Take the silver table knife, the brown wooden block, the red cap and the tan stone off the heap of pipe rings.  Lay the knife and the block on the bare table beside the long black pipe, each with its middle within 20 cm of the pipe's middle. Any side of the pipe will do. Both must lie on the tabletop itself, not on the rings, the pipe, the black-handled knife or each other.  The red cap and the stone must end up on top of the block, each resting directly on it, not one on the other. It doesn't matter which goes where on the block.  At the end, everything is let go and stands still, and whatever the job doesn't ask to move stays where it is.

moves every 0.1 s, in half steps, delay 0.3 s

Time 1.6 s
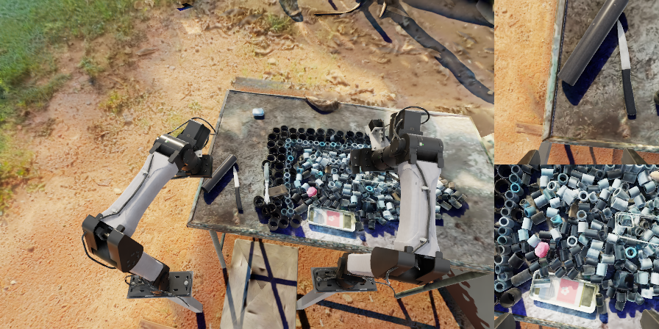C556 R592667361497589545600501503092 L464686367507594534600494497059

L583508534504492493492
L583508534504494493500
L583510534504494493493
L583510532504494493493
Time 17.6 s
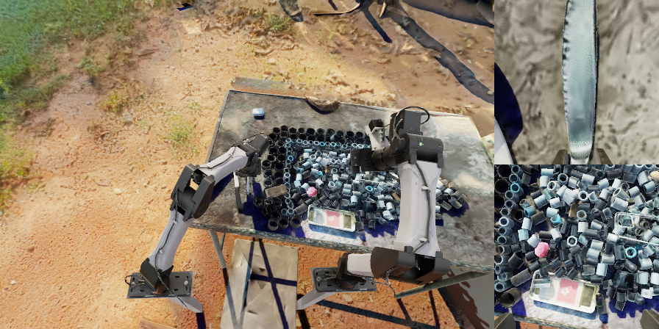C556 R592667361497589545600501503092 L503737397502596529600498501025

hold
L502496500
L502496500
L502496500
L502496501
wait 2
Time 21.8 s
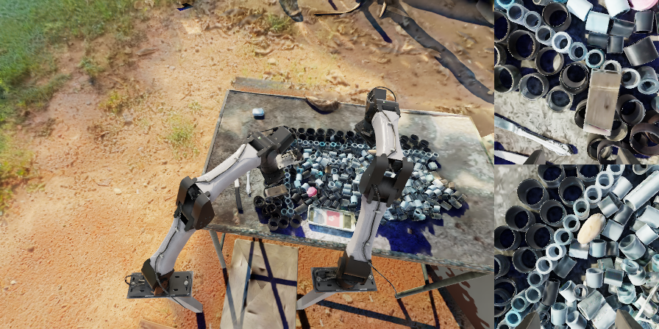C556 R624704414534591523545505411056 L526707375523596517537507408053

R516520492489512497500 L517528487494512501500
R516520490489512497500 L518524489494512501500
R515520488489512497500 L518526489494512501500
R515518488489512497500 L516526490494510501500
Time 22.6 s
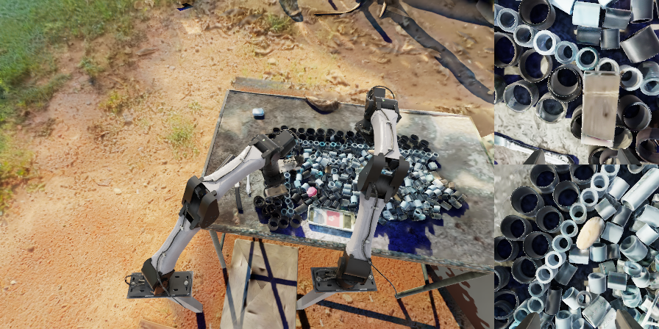C556 R625705416535591520538505408056 L527714375521597512529506405053

R512514484491506496500 L511512487496504499500
R511512487491504496500 L511512487
R506508490493502498500 L510512489
R502504493 L508512492
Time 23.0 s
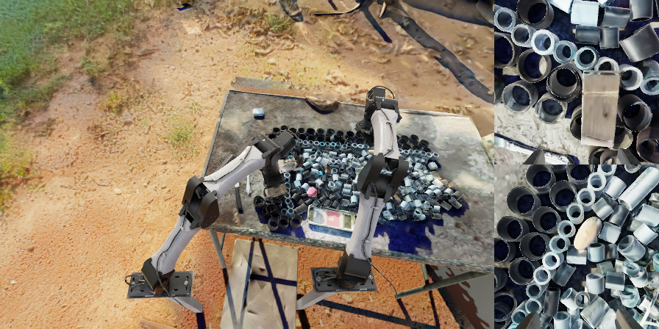C556 R626706415536592518537504407056 L527714375520597512529506404053

L503512495
L500506498
hold
hold
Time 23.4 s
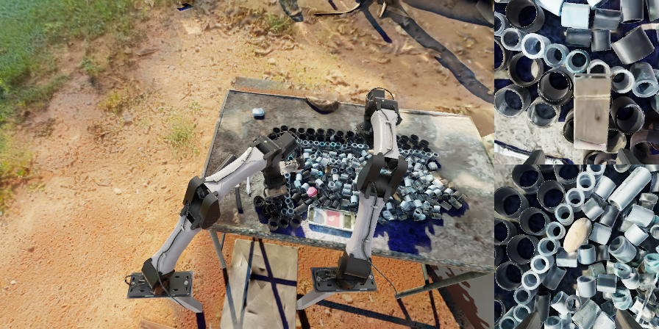C556 R627707413537592514536500407056 L529715373521597510527504404053

hold
hold
hold
L500496502
L501494504
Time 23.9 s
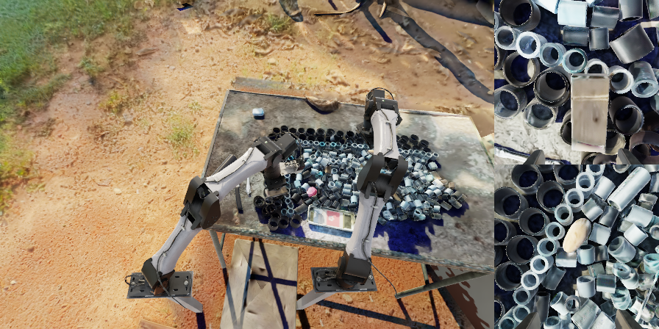C556 R627707413537592514536500407056 L529716373520597509527503404053

L501494504
L503492503
R508508506505514497495 L505522497497500505500
R515518511511526493495 L508552492494500510500
R517522510511528493500 L508560492492500510500
R522534515514534490493 L506562492492500510500
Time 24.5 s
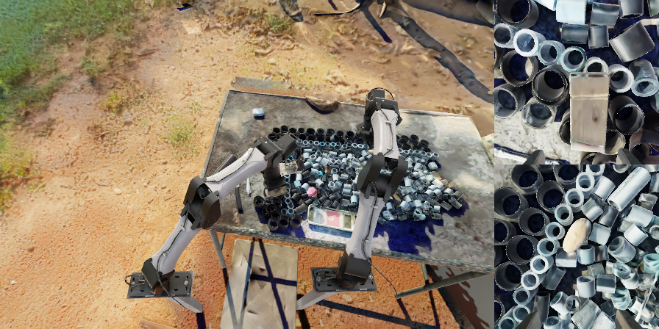C556 R627707413537592514535500406055 L528716372520598509527503404053

R528536520517542487495 L501552496494498510500
R533542524521548484492 L500532500498498507500
R536546526521548484492 L500526502
R528540522517538487492 L500522502
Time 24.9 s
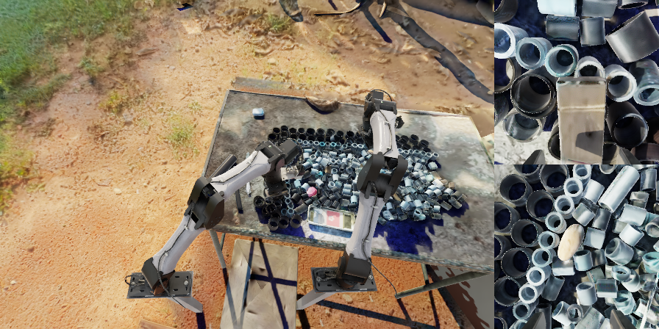C556 R629710413542590512523502403047 L529723371516599505526501403053

R525534518515534488494 L500520502
R521528517515530488500 L500518502
R520528515514528490500 L500518502
R520528515512526491500 L500516502
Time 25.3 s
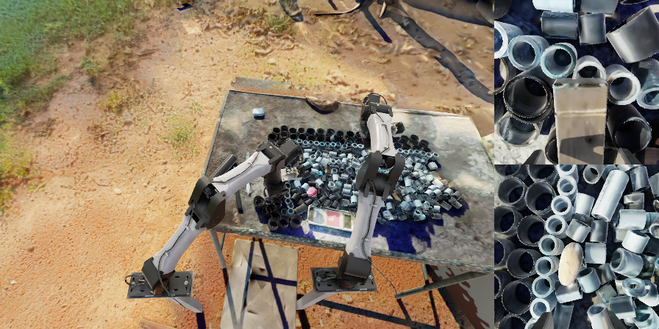C556 R633714415549587510503509400036 L529725371515599504526500403053

R516524514508520492500 L501510504
R510514514507512494500 L501504504
R507504511505508495500 L501500504
R506500509505504495500 L501502504500498500500
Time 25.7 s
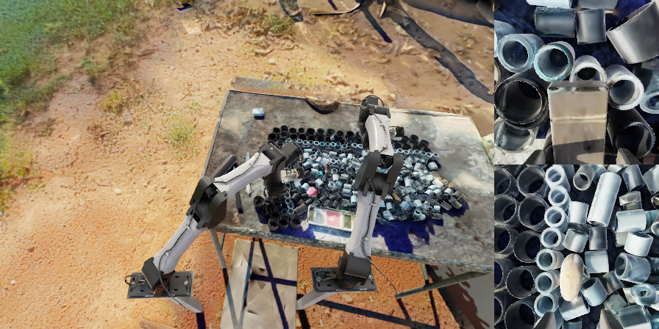C556 R635718416553584507491514401034 L529727370513599503526499403053

R504500509503504495500 L498504500
R504504509 L498506500
R504504507 L498506500
R500506502 L498506500499498502500
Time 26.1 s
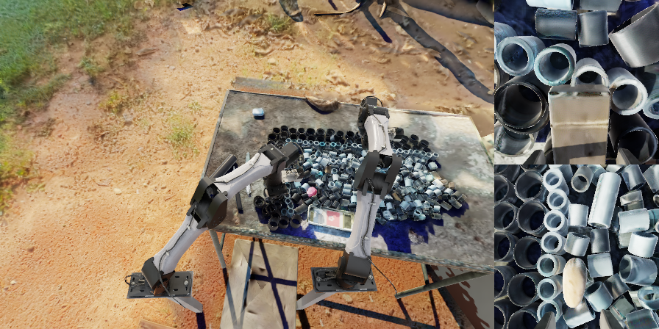C556 R636718417555584507487516402034 L529728371513599503526500403053

R500504498 L498508499
L498508499
hold
hold
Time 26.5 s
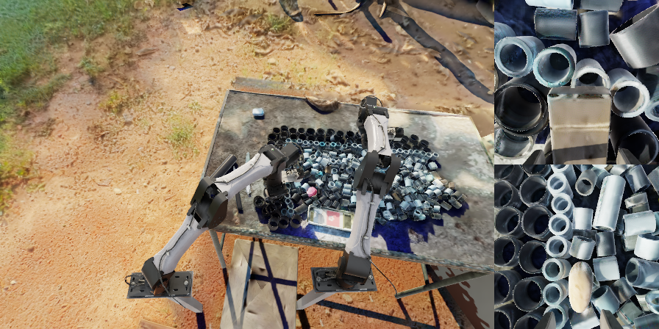C556 R637719418556582507486518403034 L529729371513599503526500404053

hold
hold
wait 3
R504518501500504498500 L500498500500500500495
R509532504501508498500 L500498500500500500495
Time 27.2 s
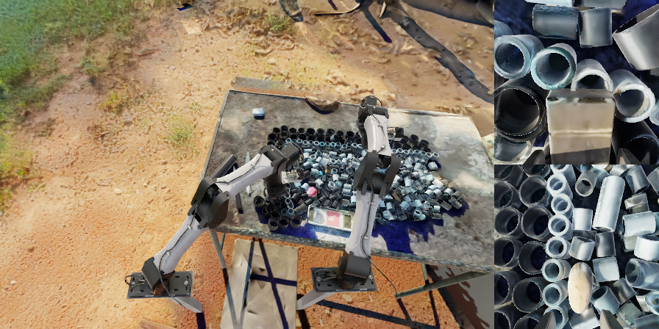C556 R637719418556582507486518403034 L529730371513599503527499404053

R514542507501510496500 L500498500500500500492
R514536507501510496500 L500498500500500500492
R517526508503506497500 L500498500498500500492
R519514511507504496500 L498500500498502500492
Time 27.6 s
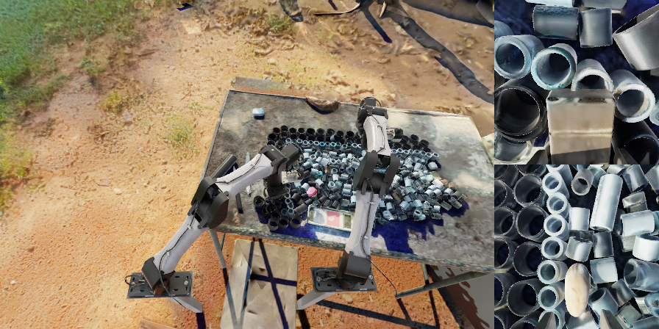C556 R637721417557582505485516403034 L529730371513599503527500404048

R521506509509504496500 L495502497498500500492
R518506508507504496500 L490506494497500503492
R516506504 L490506494497500503492
R516504504 L490506494497500503495
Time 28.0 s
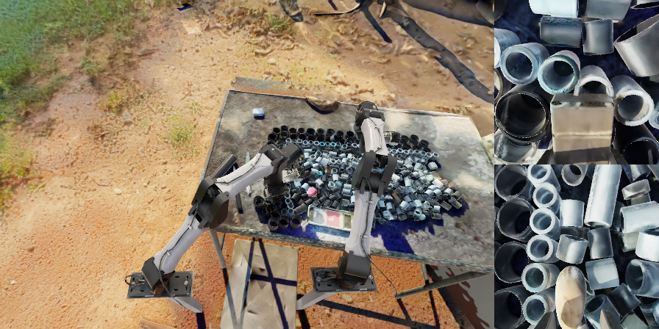C556 R638726418557582502483514403034 L530729372514599504527500404038

R515504502 L490506494497502503495
R515504502 L492506494497502503506
R516506504 L492506494
R517508504 L494506493
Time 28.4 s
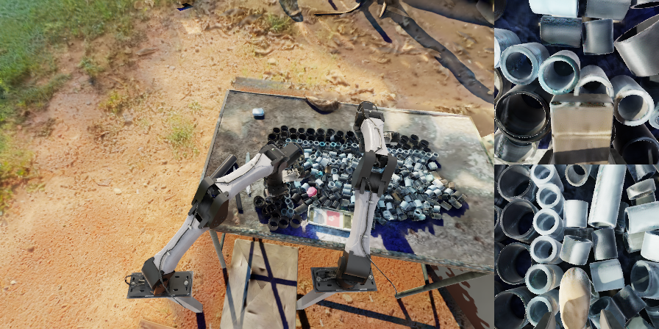C556 R638727418558582503483515403034 L530729371514599504527500404037

R515512502502502500500 L494504493
R513514501498500500500 L494504493
R508516500 L494504493
R504514501 L494504493
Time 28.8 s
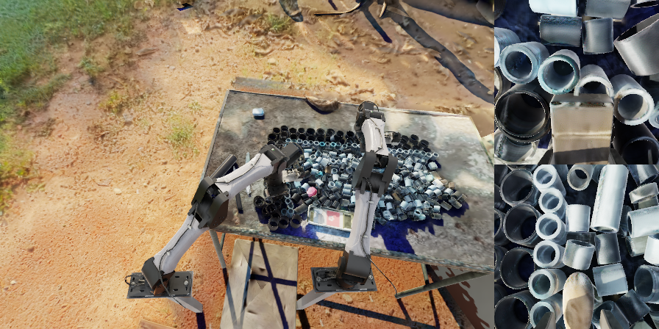C556 R640727418558581503482517403034 L530729371514599504527500404037

R503504503 L494504493
R501506506 L494504493
R501506504 L494504493
R501506504 L494504493
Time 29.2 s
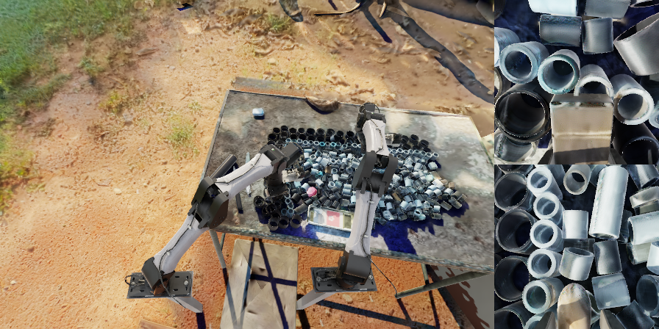C556 R641729418559581502481516403034 L530729371514599504527500404037

R501506504 L496504493
R501506504 L496504493
R500504502 L495504495
R499504502 L495504495
R496502501 L495504495
R496502501 L497504495
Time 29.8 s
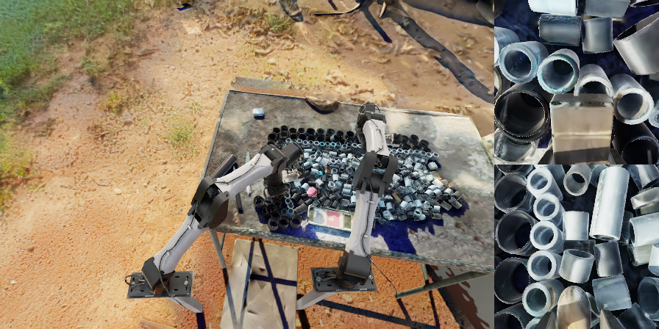C556 R642729418559581502481516403034 L530729371514599504527500404037

R496502501 L497504495
R496502501 L497504495
R496502501 L497504495
R496502501 L497504495
